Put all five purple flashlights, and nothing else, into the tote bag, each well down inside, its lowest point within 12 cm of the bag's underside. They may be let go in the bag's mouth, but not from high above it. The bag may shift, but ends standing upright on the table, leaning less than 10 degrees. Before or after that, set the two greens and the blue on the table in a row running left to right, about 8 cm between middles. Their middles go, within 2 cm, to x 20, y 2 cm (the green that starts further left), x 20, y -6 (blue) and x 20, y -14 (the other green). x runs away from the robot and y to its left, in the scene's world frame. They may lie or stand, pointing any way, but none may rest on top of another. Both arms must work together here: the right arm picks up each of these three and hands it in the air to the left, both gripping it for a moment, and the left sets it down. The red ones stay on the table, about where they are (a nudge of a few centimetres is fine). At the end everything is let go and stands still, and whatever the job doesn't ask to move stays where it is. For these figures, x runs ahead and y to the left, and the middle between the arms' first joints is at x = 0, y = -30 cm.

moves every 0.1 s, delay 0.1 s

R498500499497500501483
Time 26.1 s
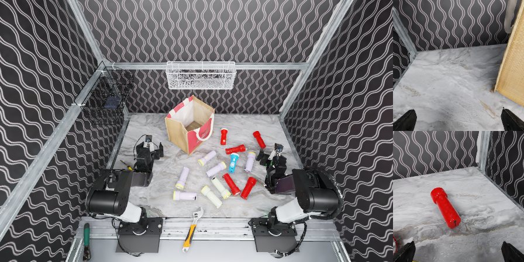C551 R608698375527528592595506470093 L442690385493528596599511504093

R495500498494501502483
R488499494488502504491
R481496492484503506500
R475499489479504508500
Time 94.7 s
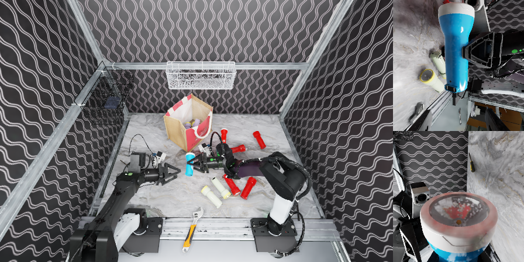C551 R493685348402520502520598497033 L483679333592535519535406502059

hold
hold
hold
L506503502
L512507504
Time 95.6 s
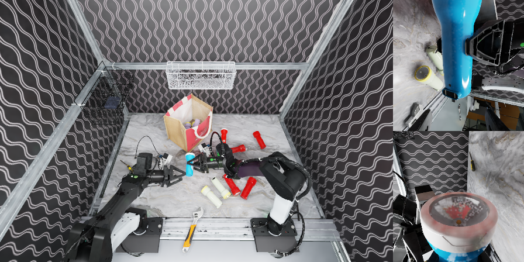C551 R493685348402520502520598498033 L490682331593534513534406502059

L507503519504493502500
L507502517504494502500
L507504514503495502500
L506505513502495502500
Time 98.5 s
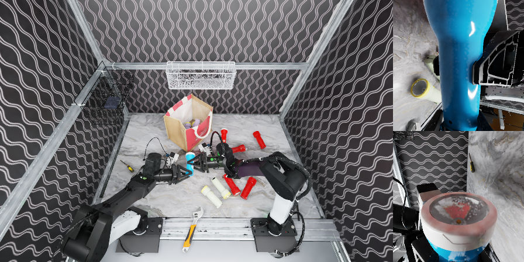C551 R493685348402520503520598498033 L497685335592535517535406501035

R499501498 L499499502
R500501498 L500499502
R500501498 L500499502
R500501498 L500499502
R500501497
R500501497
R500501497499499500524
R500501497500499500524
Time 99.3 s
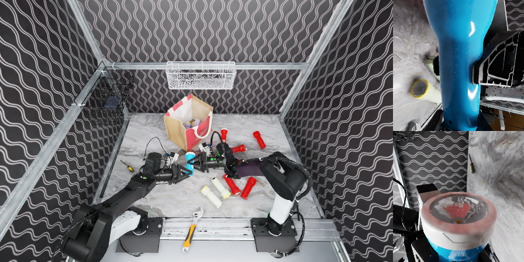C551 R493685349402520503520598498034 L497685336592535517535406501035

R500501497500499500521
R504501503 L503498490498505497490
R506501508 L504498486497507496490
R505501507 L504498486497507496490
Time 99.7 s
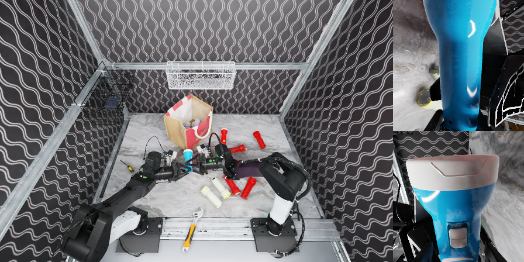C551 R492685346402520500520598497056 L496685340589538525539408501035

R514500506 L504498486497507496490
R523498505 L503499487497506496490
R534496502502499498500 L496498487497505499490
R540495499504497496500 L488497488498504501490
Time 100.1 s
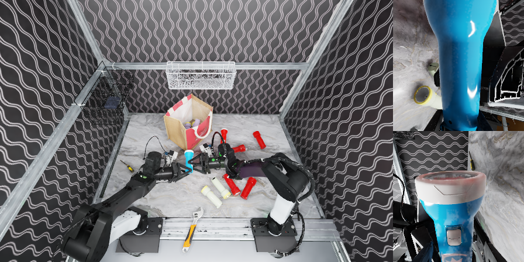C551 R496684347402520502520598497056 L497684338591536522537407500035

R530498496503496496500 L488498490498503502490
R521506491506494490500 L483501489498502510490
R514515487507491484500 L478502488498503517490
R513519483509490479505 L471507488499502523490
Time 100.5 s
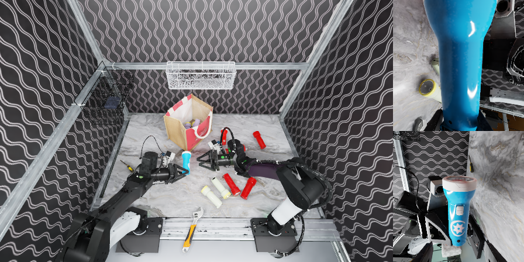C551 R506681348403524502524597503056 L492684336590540520540408500035

R514516484512490477505 L467516486498501527490
R516518481513490476500 L466529481495500530490
R518523480513491474500 L464534479494500532490
R518526477512490473500 L463532480495500533490
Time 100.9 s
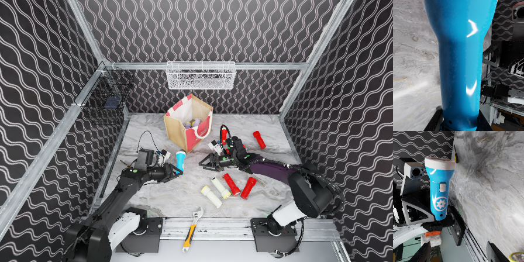C551 R510683344409541498540590518060 L484685335579557521559419498035

R517526475512490473500 L462529482497500533490
R517524476513491473500 L461528483498500532490
R517523476513491473500 L460527484498499532490
R517521478514491473500 L460527484498499532490
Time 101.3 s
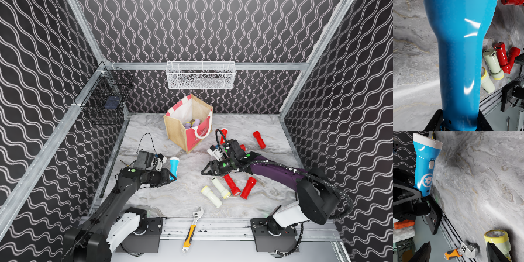C551 R514689336421562495557575532060 L475693331560577521579439498035

R517520480514492473500 L460526484497499533490
R517520481514493473500 L461527484497499533490
R516519481514493473500 L461528484497499533490
R515517483514493473500 L462531484497498534490
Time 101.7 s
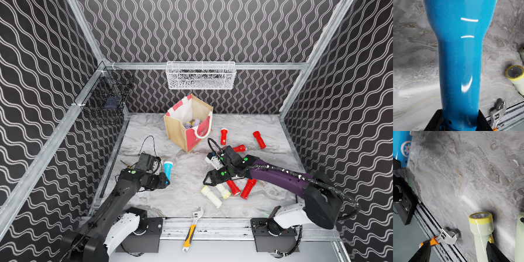C551 R518694328438579497568555547060 L466699329538590522592462497035

R515515486513494474500 L463534484496497533490
R513510493510496480500 L469527487496496526490
R513510496509497481500 L473526491497495521490
R511510497508498482500 L479523494498495517490
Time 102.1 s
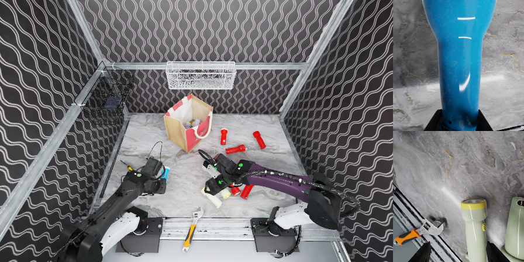C551 R520697322455589502573536558060 L460706326516596521599485494035

R509509495507497483500 L483524494498495515490
R508510496506498484500 L485521495498495513490
R509509498504499487500 L486515497499495511490
R508509499504499486500 L487512497499495509490
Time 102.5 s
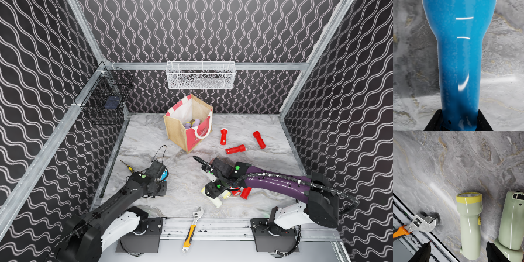C551 R521698320465593507574524563060 L458712325507598520600494495035

R507508498505498485500 L488512496499496507490
R506508497506497483500 L488515494498497507490
R507508496506497484500 L488515493498497507490
R508507499506498484500 L489513493498497507490
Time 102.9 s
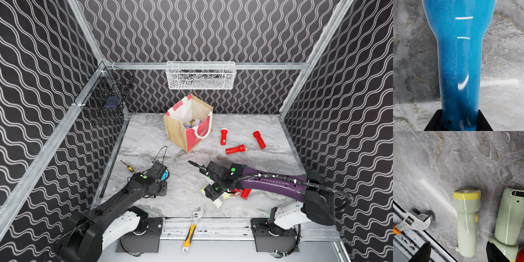C551 R521699318473596510573514567060 L458714326506598521600495496035

R509507500506498484500 L489511494498497506490
R508506502504499487500 L489509494498497506490
R508505502503500490500 L488508493498497507490
R508505502502501492500 L489507492497497507490
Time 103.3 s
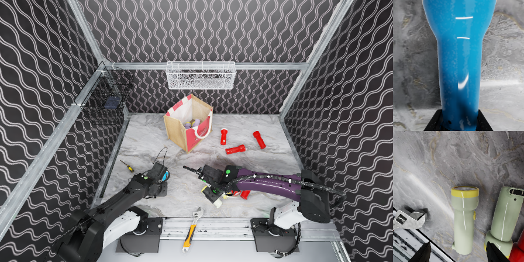C551 R522700318481597513572504569060 L458716326506597522600495496035

R506504501501501493500 L488507492497497507490
R505504501501500494500 L488507492497497507490
R504504501501500494500 L488507492497497507490
R503504500501500495500 L489506493497498506490
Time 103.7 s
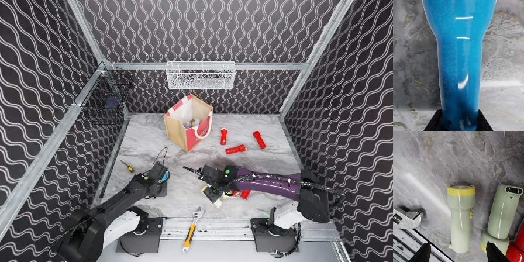C551 R522700318484598514572502569060 L457716326504597522600497497035

R503502500500500496500 L492504494498498504490
R502501500 L495502495498499502490
L497501497
L499500498
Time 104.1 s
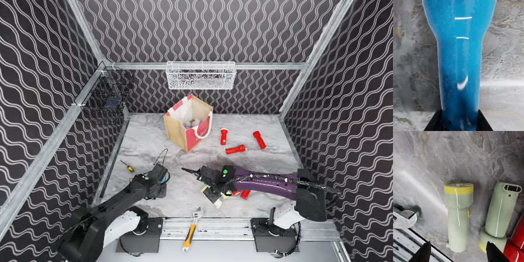C551 R523701318488598514572499569060 L455718324500598520600501499035

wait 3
R499506501
R498513502
R496524503
R495531504
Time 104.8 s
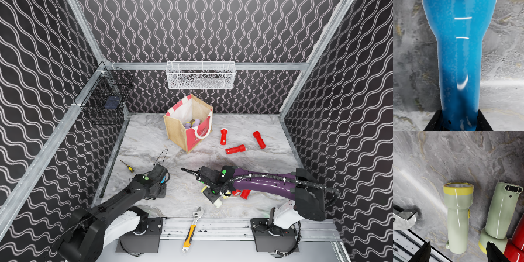C551 R523702318488598514572498569060 L455718324499598520600501499035

R497529503
R496525504
R495520504501499503500
R497517504501499503500
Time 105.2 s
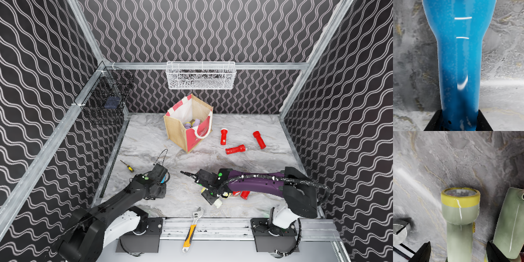C551 R522710319490598514572498569060 L455718324499598520600501499035

R499517503
R499515503
R499514503
R500514503
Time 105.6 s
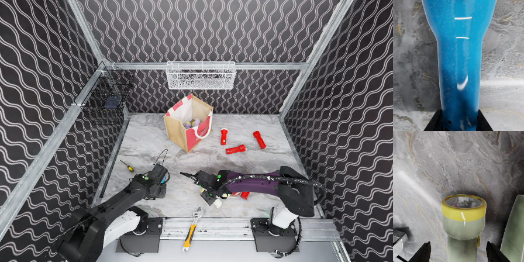C551 R520714319488598515572499569060 L455718324499598520600501499035

R502512502
R502512502
R503513502
R503511501
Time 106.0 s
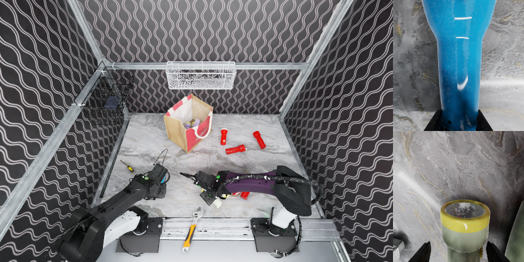C551 R520716320487598515572499569060 L455718324499598520600501499035

R504509501
R504507500
R504506500
R504506500
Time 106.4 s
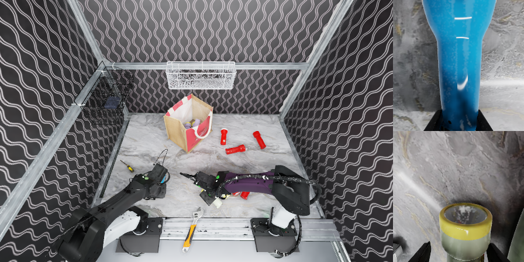C551 R519717320487598515572499569060 L455718324499598520600501499035

R505506500
R504505500
R502503500
hold
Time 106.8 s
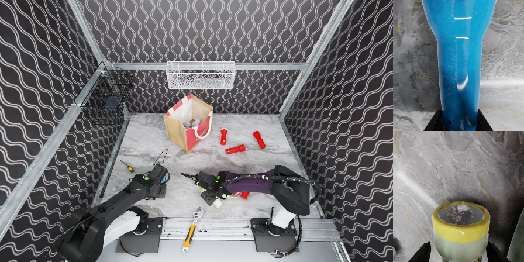C551 R521718320488598515572498569060 L455718324499598520600501499035

hold
hold
hold
hold
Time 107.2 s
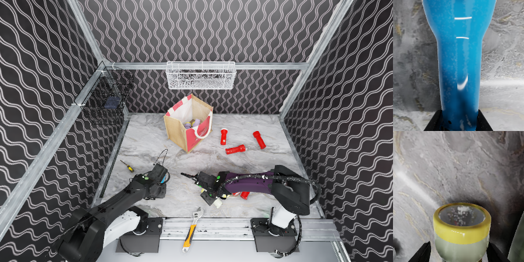C551 R521719320487598515572499570060 L455718324499598520600501499035

R500501499500500500460 L500500500500500500519
R500500499500500500460 L500500501500500500519
R500500499500500500460 L500500500500500500517
R500500500500500500466
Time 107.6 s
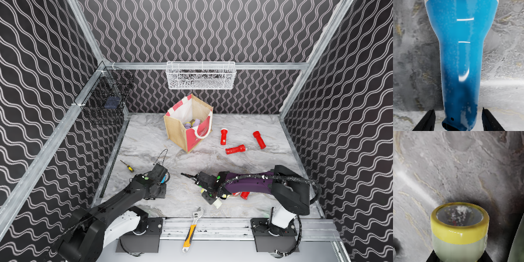C551 R521719320487598514571499570035 L455718324499598520600501499052

R500500500500500500466
R500500499500500500467
R500494500 L500495499
R500489501 L500491499
R499476502499503502490 L500479496
R497464503498505505490 L501469494
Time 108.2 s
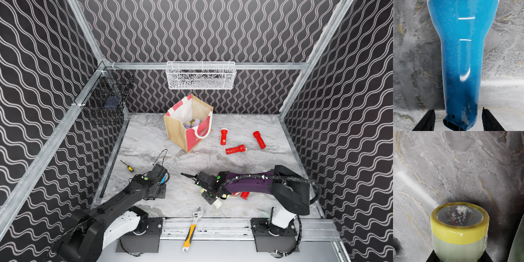C551 R521719320488598514571499570035 L455717324499598520600501499052

R489458509497510512490 L503465494501499494500
R481455514496515518490 L504468491500498488500
R475458519494517521490 L508474490499498482507
R472460521492518522490 L512476491499499479507
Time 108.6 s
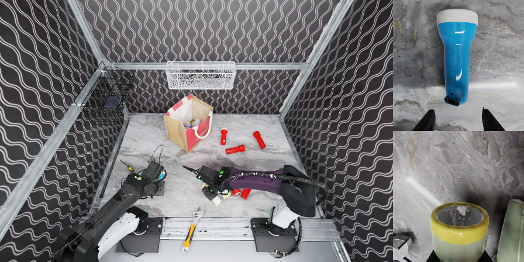C551 R519711323481597512577507563035 L456706324507597525600493501054

R468460524492518524490 L521476495500500476500
R464459526493518526490 L526474498501501474500
R461458528493518527490 L531472502502502472500
R460457530493518527490 L533470504503501471500
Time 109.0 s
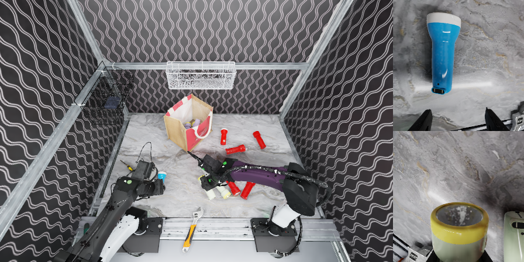C551 R514705330467594509585526546035 L459700323527592527596471505059

R459458532493518527490 L536468506504501471500
R460461532492518527490 L537466509505501470500
R462465531491517526490 L538464513506499469500
R464466531492517526490 L537464515506498470500
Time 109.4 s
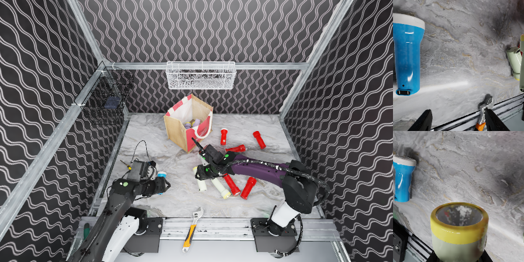C551 R506697338450586510585546526035 L468693324549582529585447504059

R470469524495512521490 L529471512505499477500
R473469522496511521490 L526476509504499478500
R475469520497510520490 L524481507502500480500
R476470521497510520490 L523483506502500480500
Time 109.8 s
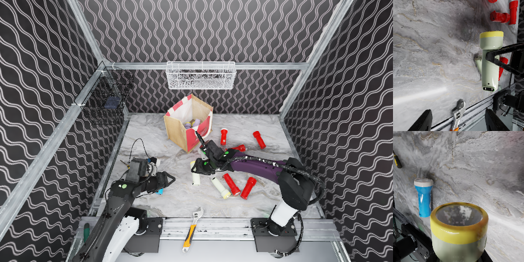C551 R501694344439579511579560509035 L475685327564568535572430504059

R480474517499508516490 L519485506502500484500
R483478513499506513490 L517486506502500485500
R486481510500504511490 L516486505503500486500
R488483509500503510490 L515487505503501486500
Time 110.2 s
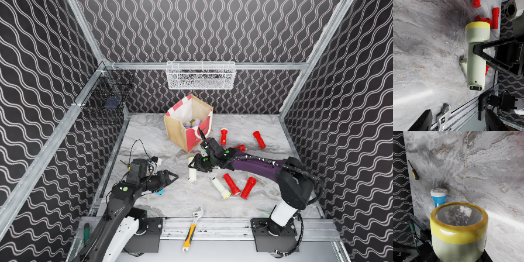C551 R497691347432572514573568501035 L479683329572558537561421504059

R490484509501503509490 L514487504503501486500
R491485508501503509490 L514487504503501487500
R492486507501502508490 L511489503503501490500
R493487506501501507490 L511489503503501489500
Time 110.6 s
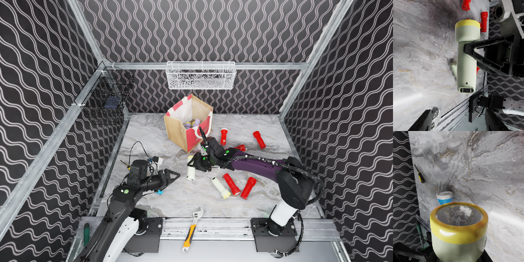C551 R496690348430570515570571497035 L482681329577550539553415503059

R493487506502500506490 L510489503503501488500
R493487505503500506490 L508491502502501490500
R493487505503500505490 L507491501502502492500
R494489504502500505490 L506491501502502495500
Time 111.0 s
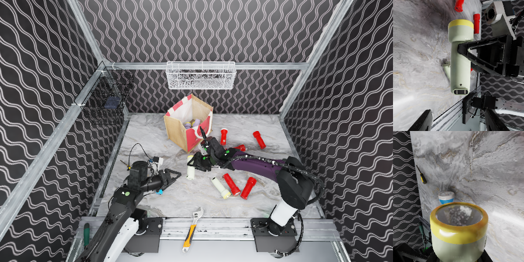C551 R496689349429568515569573497035 L483680330580544540547412503059

R496491503502500503490 L505494500502502496500
R497493502 L504495500502502497500
R498495502 L504496500502502497500
R499496501 L504496499502502498500
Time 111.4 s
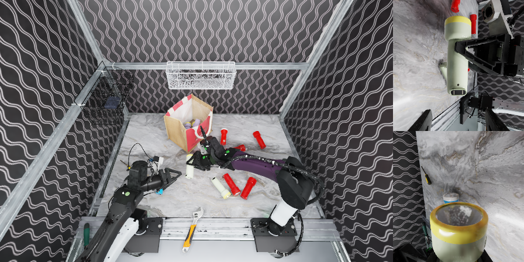C551 R494688350427566516567574498035 L484679330582542540545411502059

R499496501 L503498499
R499496501
R499496501
R499496501
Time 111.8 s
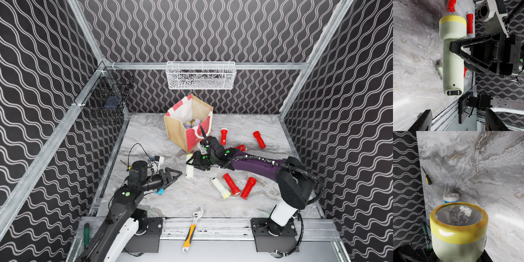C551 R494688350427566516567574498035 L484678330583540539543410501059

R499496501
R499497501
hold
hold
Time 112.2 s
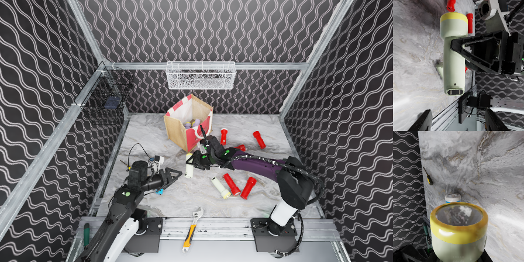C551 R494687350426566516566575498035 L485678330583540539543410500059

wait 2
L504505503500502500500
L508510506500505501500
L514514510499507501500
L517513512500507501500
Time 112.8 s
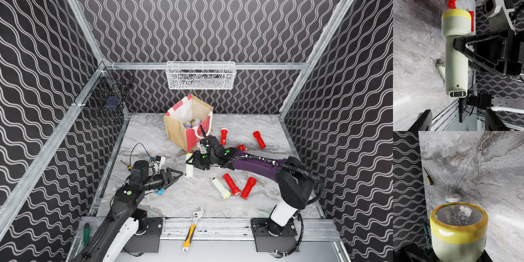C551 R494687350426566516566575498035 L486680331584541536544410501059

L517508512502506500500
L513501510505504499500
L511499510505502499500
L510498509505500499500
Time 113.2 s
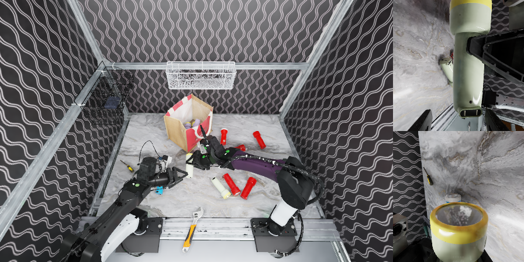C551 R494687350426566517566575498035 L491685333585543529545411502059

L509501509503499500500
L507502510502497500500
L504502510502497501500
L504503510502497501500
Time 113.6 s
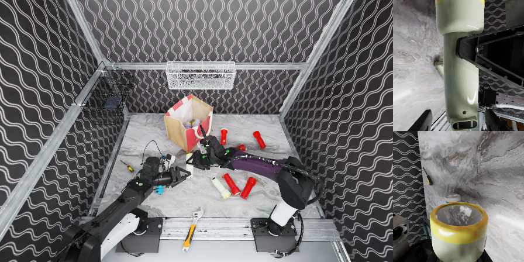C551 R494687350427566517566575498035 L494685333587542527544410499059

L505503510501497501500
L504503509501497501500
L502502508501496501500
L499500507501496500500
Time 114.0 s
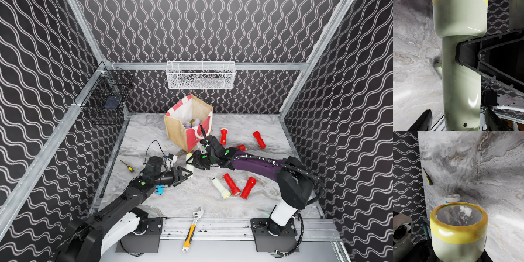C551 R494687350427566517566575498035 L496686334587542527544410498059

L499501506501497500460
L498501505501497501460
L498501505501497501460
L498501505501497501467
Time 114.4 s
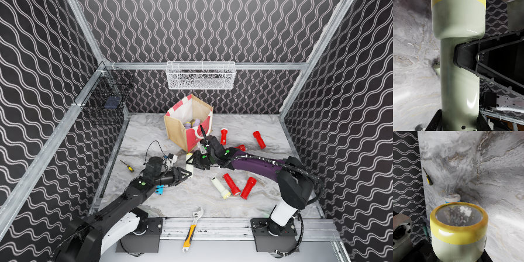C551 R494687350427566517567575498035 L497686335587541528544410498033

L498501504500498501467
L499500504500498501467
L499500504
L499500503
L499500503
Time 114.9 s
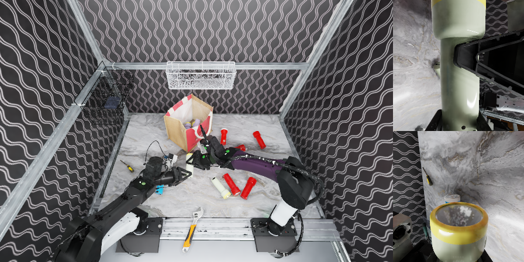C551 R494687350427566517567575498035 L497686335587541528544410498033

L499500502
L499500502
L499500502
L499500502
L499500502
L499500502
L499500502
L499500502
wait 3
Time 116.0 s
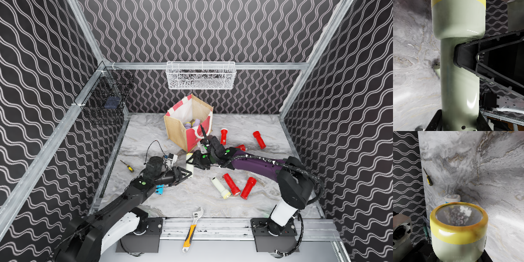C551 R494687350427566517566575498035 L497686335586542528544410498033

R501500500500500500522
R501500499500500500522
R501500499500500500519
L504495496501504497490
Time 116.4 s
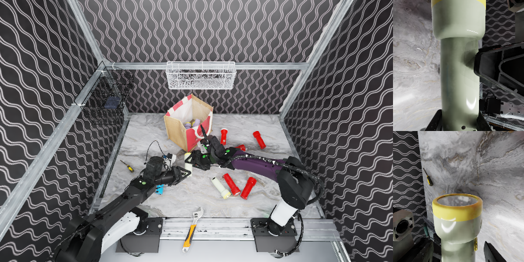C551 R494687351426566517566575497055 L495688337583545532547412502033

L506492494502505496490
L506492494502506496490
R508495498 L506492494502505496490
R515490496 L505492495502505496490
